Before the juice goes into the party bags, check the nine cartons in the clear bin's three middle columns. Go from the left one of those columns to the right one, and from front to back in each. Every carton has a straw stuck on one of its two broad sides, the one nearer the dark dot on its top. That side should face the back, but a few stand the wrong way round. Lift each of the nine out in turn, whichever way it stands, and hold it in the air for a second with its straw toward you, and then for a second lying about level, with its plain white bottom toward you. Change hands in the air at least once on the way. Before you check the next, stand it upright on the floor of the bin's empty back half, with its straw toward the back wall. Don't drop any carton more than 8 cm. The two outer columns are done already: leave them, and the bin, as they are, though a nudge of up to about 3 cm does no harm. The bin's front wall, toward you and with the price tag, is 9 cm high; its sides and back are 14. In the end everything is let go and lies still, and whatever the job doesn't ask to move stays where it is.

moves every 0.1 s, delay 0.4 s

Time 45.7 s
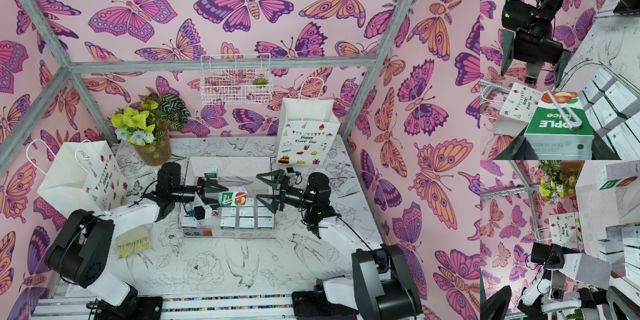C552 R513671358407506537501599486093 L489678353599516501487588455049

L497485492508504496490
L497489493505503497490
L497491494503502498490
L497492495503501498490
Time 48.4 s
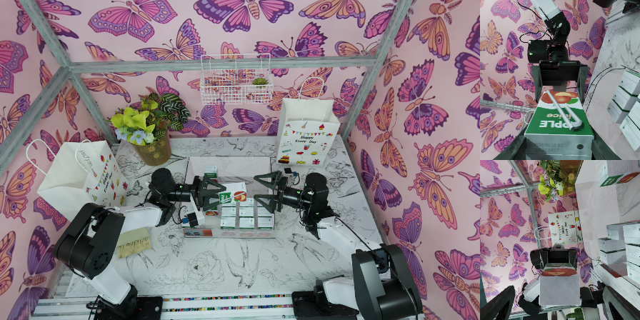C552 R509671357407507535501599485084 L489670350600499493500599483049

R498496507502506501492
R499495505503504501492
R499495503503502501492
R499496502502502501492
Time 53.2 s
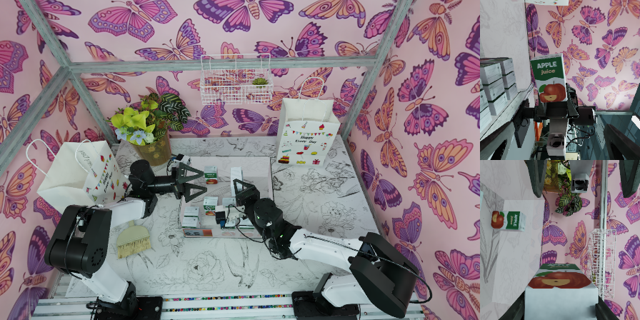C552 R495671361450515585492401512050 L471668363600499506499400500092

L500503500
L500503500
hold
hold
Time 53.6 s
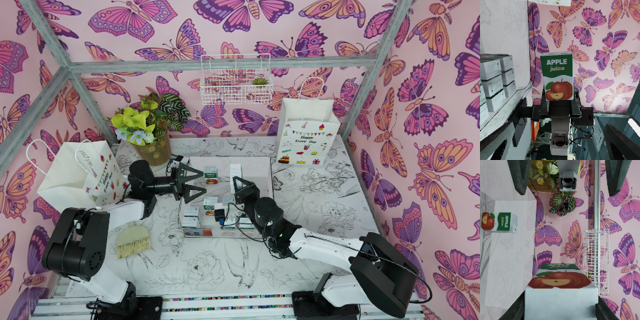C552 R495669362450512586494401510050 L471668362600500507499400504092

R500501499
R499501496500493500490
R498502493500487500490
R494502484501473501490
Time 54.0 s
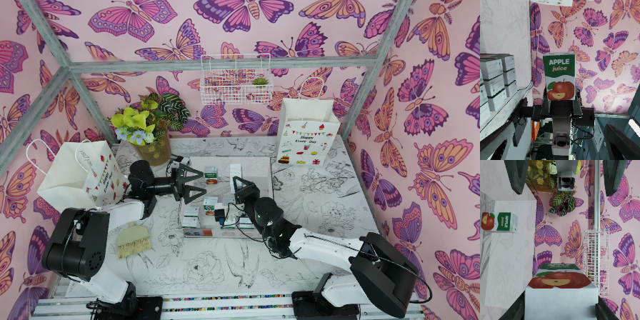C552 R495669362450512586494401510050 L471668362600500507500400504092

R494502477501463501490
R491504468502453501490
R485504460503447501490
R481504453504442502490
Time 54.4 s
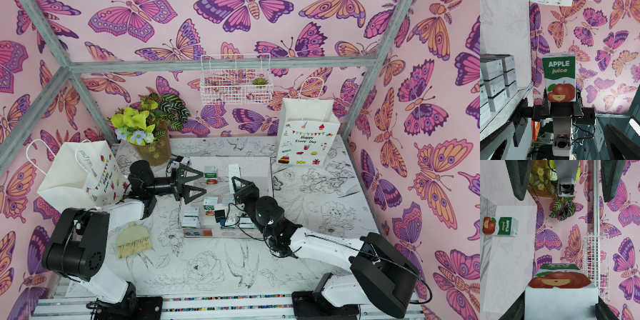C552 R494668361444511582494401510050 L471668362600500507500400504092

R480507450503440502490
R482507453502446501490
R487500457503452502490
R493495465504466503490
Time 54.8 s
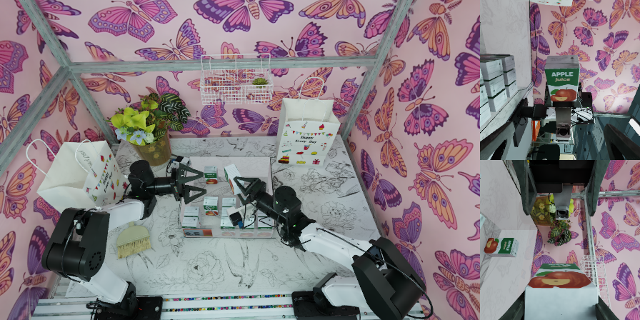C552 R495667359419508558494400506050 L471668362600500507500400504092

R497498474502477502490
R500504483500487500490
R501506490498492499490
R501508495496496498490
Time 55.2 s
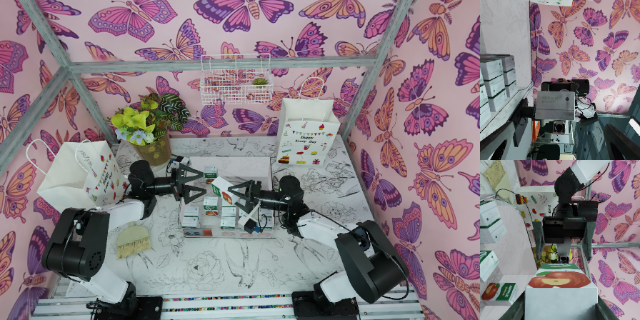C552 R490668350401504511496400500050 L471668362600500507500400504092

R502508498496498498490
R501509499496499498490
R501508500496500498490
R500507500496500498490
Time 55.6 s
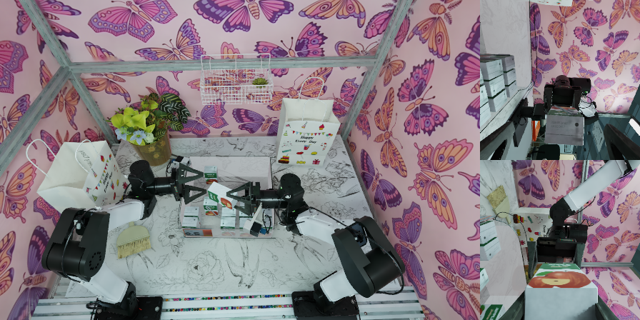C552 R489667346400501501498400496050 L471668362600500507500400504092

R500506500497500498490
R500504500
R500502500
hold
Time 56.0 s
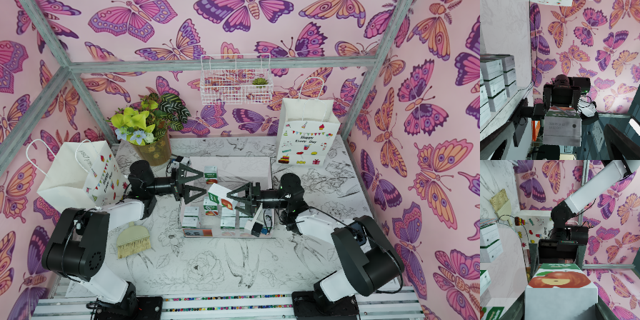C552 R490667345400502499498400497050 L471668362600500507500400504092

hold
hold
hold
L503500498500500500495
